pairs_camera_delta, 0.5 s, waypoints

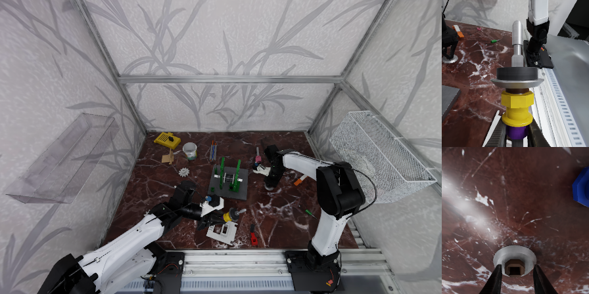R 261 194 848, 0 63 78, 59 -62 51, 35. L 7 274 608, 92 33 22, -4 62 -78, 22. Camera 800, 0 -64 -77

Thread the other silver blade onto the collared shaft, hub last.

R: position x=+1 y=+5 z=+2 rotation rx=-0.4 ry=+0.0 rz=-0.3 grip=-3 | L: grip=-11
